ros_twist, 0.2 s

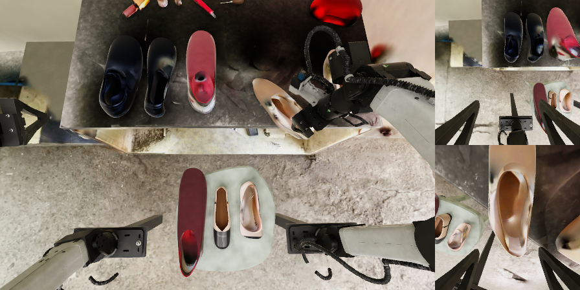R 340 -266 94, 10 10 -99, 61 -79 -2, 93. L 265 350 314, 46 0 -89, -1 -100 -1, 94. Camera 135 2 638, 23 -1 -97, -2 -100 1

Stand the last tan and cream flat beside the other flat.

right_twist: {linear: {x: 0.001, y: 0.024, z: -0.127}, angular: {x: 0.02, y: 0.00, z: 0.01}}
right_gripper: {position: 0.093}
left_twist: {linear: {x: 0.000, y: 0.000, z: 0.000}, angular: {x: 0.00, y: 0.00, z: 0.00}}
left_gripper: {position: 0.094}
